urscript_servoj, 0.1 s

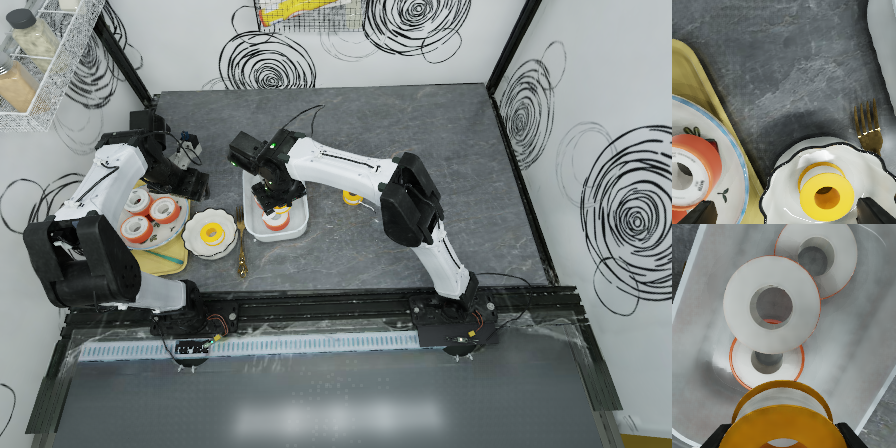R joints 60 124 113 -65 6 28, 253 100 115, 21 15 -97, 52 -85 -2, 56. L joints 5 81 61 -58 5 20, 281 314 126, 24 -7 -97, -26 -97 0, 77. Camera -191 -21 841, 46 -2 -89, -4 -100 0
servoj([1.0422, 2.1586, 1.9687, -1.1367, 0.1096, 0.4884]) # right
rq_move(95) # right
servoj([0.0913, 1.4051, 1.0731, -1.0146, 0.0904, 0.3479]) # left
rq_move(38) # left

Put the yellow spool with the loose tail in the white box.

servoj([1.0897, 2.2332, 2.0512, -1.1842, 0.1438, 0.5911]) # right
rq_move(211) # right
servoj([0.0912, 1.4051, 1.0737, -1.0139, 0.0908, 0.3468]) # left
rq_move(36) # left
